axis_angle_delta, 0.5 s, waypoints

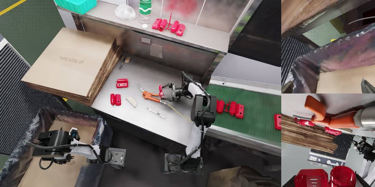R 421 -77 101, 2 93 -35, -95 -9 -28, 73. L 130 511 -1, 92 25 -31, 0 -78 -63, 92. Camera -106 35 962, 51 4 -86, 9 -100 2

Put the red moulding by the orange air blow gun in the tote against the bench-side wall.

right position: -0.2 0.0 0.8; rotation: 0.93 0.37 -0.01 1.5; gripper: 6.0
left position: 10.2 -12.1 7.0; rotation: 0.43 -0.32 -0.84 40.3
